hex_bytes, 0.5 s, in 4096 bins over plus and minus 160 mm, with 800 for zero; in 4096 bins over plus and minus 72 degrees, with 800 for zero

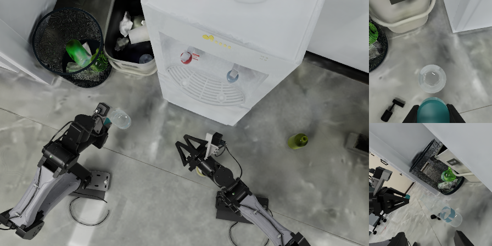R 0 1207 103, -72 2 69, 46 76 45, 53. L -262 1213 166, 35 79 50, 83 -1 -56, 29. Camera 1447, 0 99 14, 100 0 0

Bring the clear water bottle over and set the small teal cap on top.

8008008008008008006AF9177F48AA80981F809FFF
